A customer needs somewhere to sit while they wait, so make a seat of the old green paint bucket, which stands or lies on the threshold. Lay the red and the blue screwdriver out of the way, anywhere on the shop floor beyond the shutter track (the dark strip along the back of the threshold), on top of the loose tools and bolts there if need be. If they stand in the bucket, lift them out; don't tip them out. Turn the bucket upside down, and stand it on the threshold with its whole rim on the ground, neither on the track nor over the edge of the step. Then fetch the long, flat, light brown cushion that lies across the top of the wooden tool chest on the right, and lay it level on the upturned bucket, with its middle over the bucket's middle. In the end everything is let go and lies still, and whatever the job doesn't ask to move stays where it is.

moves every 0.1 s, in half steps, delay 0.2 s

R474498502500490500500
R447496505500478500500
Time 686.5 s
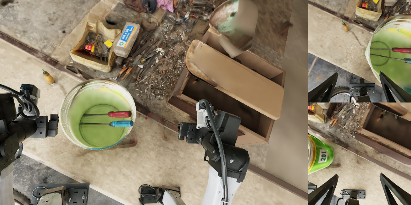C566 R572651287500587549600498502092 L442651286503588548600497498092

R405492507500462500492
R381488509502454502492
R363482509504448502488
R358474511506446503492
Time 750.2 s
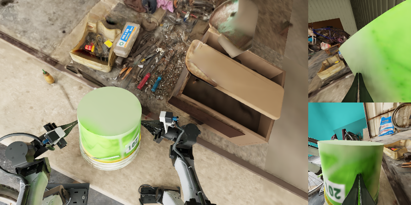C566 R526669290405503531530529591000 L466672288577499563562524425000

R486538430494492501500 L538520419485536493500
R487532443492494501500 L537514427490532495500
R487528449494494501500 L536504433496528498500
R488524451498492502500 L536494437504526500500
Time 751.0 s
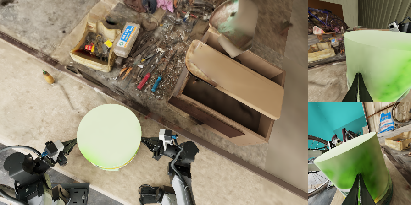C566 R527677276406503534533534588000 L467681274576507564564498423000

R481530450492486503500 L528484456511522495500
R481534450487486505500 L528484458513522495500
R481536448486486505500 L528484458511520493500
R480536452484484505500 L527482464511522493500
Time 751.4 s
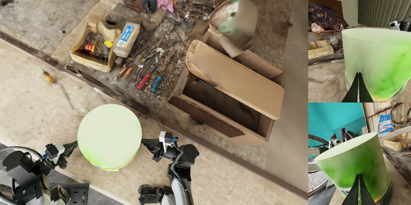C566 R527677274407503536535531588000 L468682272576509564564497424000

R478534454486482505500 L527480468513522491500
R476532456487480505500 L525478472515522491500
R476532456487480505500 L524478474513522489500
R476532456486480505500 L524478476513520489500
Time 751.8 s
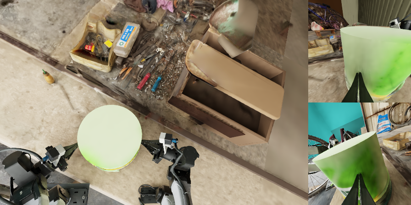C566 R527678274407503537537532587000 L468683270576511564564497424000

R476532456487480505500 L524478478513520489500
R476530456487480505500 L524478478513518489500
R476532456487480505500 L524478478513518487500
R476532456487480505500 L524478478511516487500
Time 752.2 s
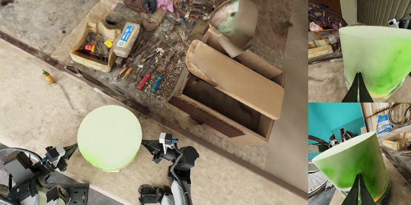C566 R527678274408503538537532587000 L468683270577511563563498422000

R476532456487480505500 L524478480509516487500
R474530455487478507500 L524478480507516487500
R474530455485478507500 L524478480507516487500
R474530455481478506500 L524478480507516487500
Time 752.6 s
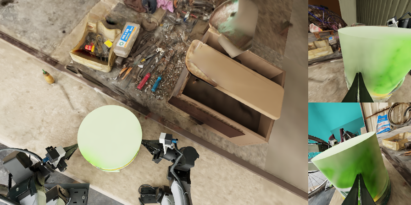C566 R528678274408503538537531587000 L468683269578511562563500422000

R474530453484478505500 L522478482507516487500
R474528453486476505500 L522476482507514487500
R472524451487476505500 L522478484509514487500
R472524451489474505500 L522478484507514487500
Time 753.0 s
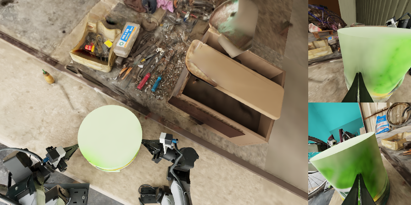C566 R528678274408503540539532586000 L468683269578511561562499421000

R472524451489474505500 L522478484507514487500
R482524458489480505500 L513476487507508491500
R489524465487484505500 L505474492506504497500
R499524472490490503500 L496474496506498501500
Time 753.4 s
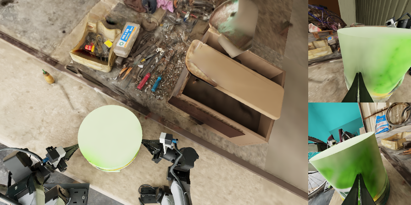C566 R528678274408503540539533586000 L468683269578511561562499421000

R504518478492494501500 L488472503507494507500
R509510489500500500500 L479470510509490511500
R514502499506504499500 L473470514509488515500
R516498503506506499500 L471466513509488513500
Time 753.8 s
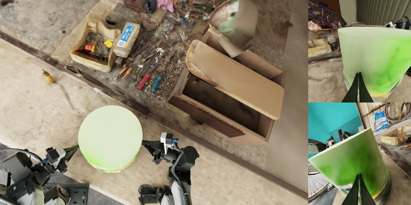C566 R529681273408505540538540583000 L468683268577512562563497422000

R516496501502506498500 L473464512509490511500
R514492499502504498500 L475464510511492509500
R516484501508504497500 L475466510511494507500
R510486501510502497500 L481468508513496507500
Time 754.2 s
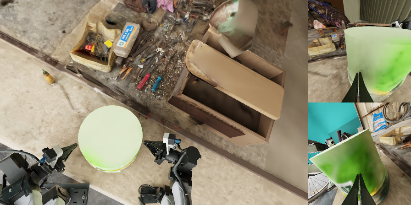C566 R532681273410505543541541582000 L465681269573516566567498426000

R504492498508500497500 L485472509515498509500
R498496498506500499500 L489472505513500507500
R498498498506500499500 L491472505512500505500
L489474507513500507500
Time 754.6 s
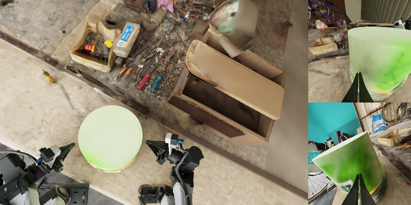C566 R533679274410504544542540582000 L464680269572516568569498427000

R498510496 L491474507514498505500
R498510496 L493478505510500503500
R498508496 L498486502
R498508496 L500490500
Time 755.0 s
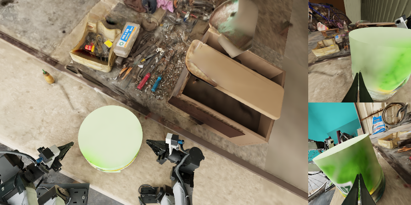C566 R534678274410504544542535583000 L463678270571516568569503427000

R498508496 L500496500
R498506498
hold
hold
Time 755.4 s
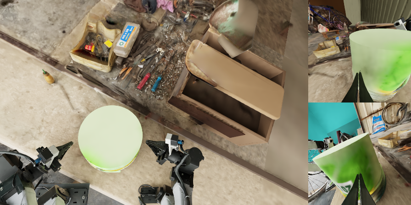C566 R533679274410504544542537583000 L462677270572515568569504427000

hold
hold
R525476510500512500500 L486496503502494502500
R548452521500522502500 L472492503503490506500
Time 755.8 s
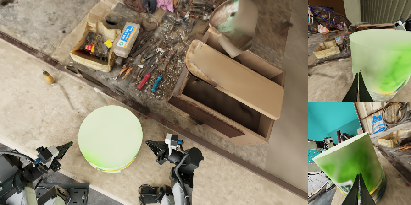C566 R533679274410504544542537583000 L462677270572514568568504427000

R581420536495534506500 L470474503512486519500
R602396546491542509500 L474458502523488534500
R618392547482548516514 L485440493528486543500
R625390544478550522508 L487432489528484547500
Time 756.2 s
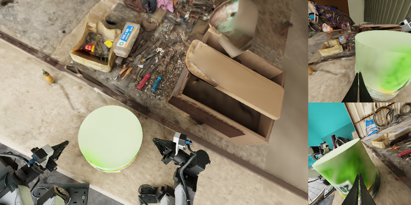C566 R543674277418504557553543573000 L458674271567515573573506432000

R630394544473552528515 L491430485526482547500
R634398547471554529510 L491426487526482549500
R638408549471556531521 L491424487526480549500
R642410547475558530515 L489420487527476551500
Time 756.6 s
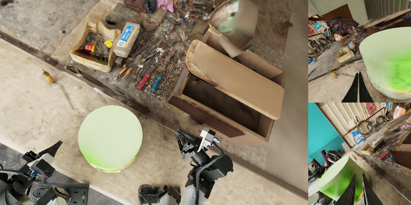C566 R560659283434503575564554554013 L457662269557515580573535441000

R644418547475560532521 L491412485527474551500
R646420546475560534515 L494408483527474551500
R652430546475562536521 L494404483527472551500
R656436547475564536515 L491404485529472551500
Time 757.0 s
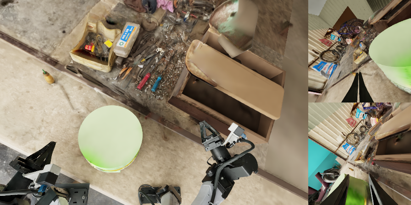C566 R585646291460508591562576521044 L456644266542513590560571462000

R658446547475566536521 L493406485528472549500
R663452545475568536515 L495412486526472545500
R669466546474570538521 L495432489519476534500
R673478544474570538514 L495448491512480523500
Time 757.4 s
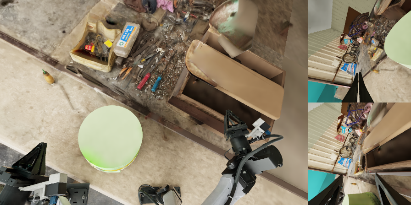C566 R608638299486518597545589490073 L456625263527505596534593485000

R671494542474572538508 L490474497505484509500
R667504542474570538500 L488490499504488502500
R657516539477568536500 L486502503500490498500
R647526538479566532500 L488506503499492494500
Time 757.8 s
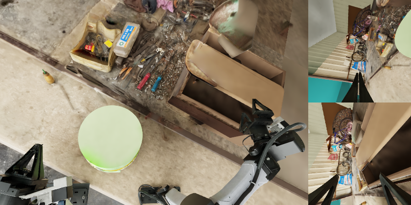C566 R630637306508532594520592467090 L457617262521501598520598495000

R617546533484556525500 L490506501499492494500
R594558527486546519500 L488506503498492496500
R559552515491530511500 L492506501498494496500
R537536511494520503500 L492506501500494496500
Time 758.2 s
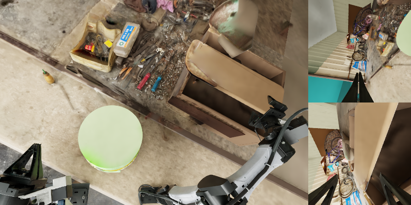C566 R653644312528548583488588453091 L456616262519501598520598496000

R519512508498510498500 L496504500
R509508507498506498500 L498506500
R506512505 L498506502
R506512505 L496504502
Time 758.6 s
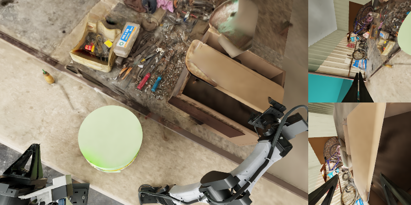C566 R659651314535552578478585453091 L456616262516500599521598496000

R503510506 L498502502
R503508506
R503508506
R504508504
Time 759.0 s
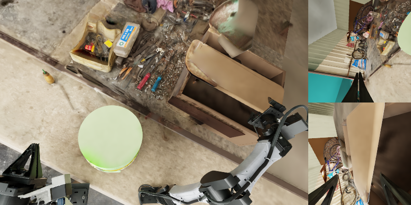C566 R660652314535553577477585453091 L455617262516500599522597496000

R504506502
R502504502
R502500502
hold
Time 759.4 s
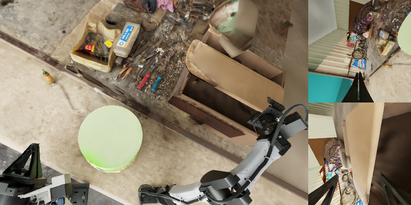C566 R660653315536553577477585452091 L455617262516500599522597496000

hold
R500494500
R500494500
R500494500
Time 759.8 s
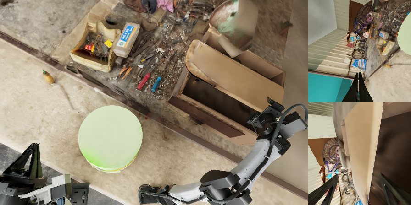C566 R660653315536554576477584451091 L455617262516500599522597496000

R502514504
R503536508
R503564510
R499578508495498506500
R505566516495498506500
R510560527495498506500
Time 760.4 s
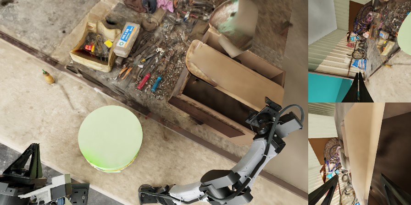C566 R662658317537551578479586453091 L455617262516500599522597496000

R514550539498500504500
R520534548
R520508540513502495500
R517484530523502488500
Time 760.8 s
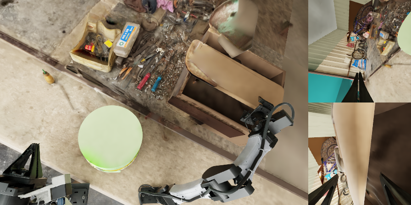C566 R663668322534554577478584451091 L455617262516500599522597496000

R507486511529502489500
R494506497526502496500
R487498491528500497500
R485474487531498493500
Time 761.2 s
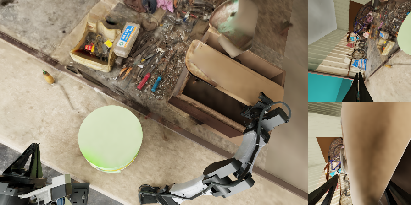C566 R668667328540541582486591461091 L455617262516500599522597496000

R483466486531498493500
R481466488531496495500
R483460488528496497500
R483454486526494496500
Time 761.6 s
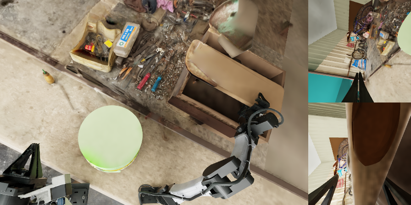C566 R668669330543523587494597478091 L455617262516500599522597496000

R483460488516494499460
R485468487510496501460
R487472487506496501460
R487472487504496500460
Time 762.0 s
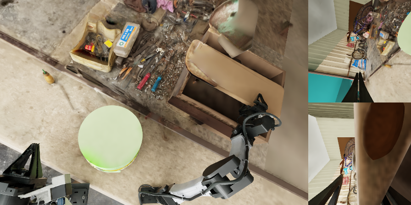C566 R668666330543512589496599489061 L455617262516500599522597496000

R487470487504496500460
R489464487506496499476
R489466489506496499479
R491472489504496498481
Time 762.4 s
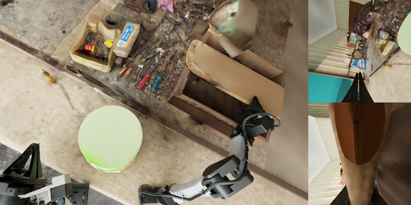C566 R667667330543512589495599488022 L455617262516500599522597496000

R493474493504496498481
R494478497504498498481
R496478500
R496480502
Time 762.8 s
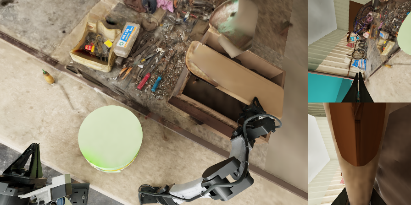C566 R666666328542512590496599489020 L455617262516500599522597496000

R498480502
R498482502
R498482500
R500484500
R500484500
R502488500
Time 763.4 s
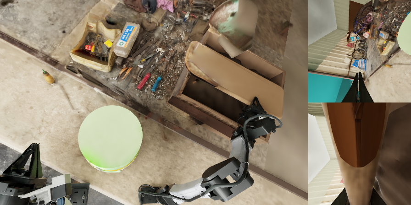C566 R666665328541512590496599489019 L455617262516500599522597496000

R504488498
R504492498
R504492498
R504494498
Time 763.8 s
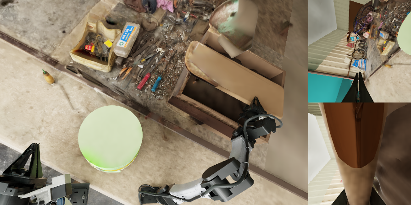C566 R666664328541511591496599489019 L455617262516500599522597496000

R504494498
R504494500
R502496500
R502496500
R502496500
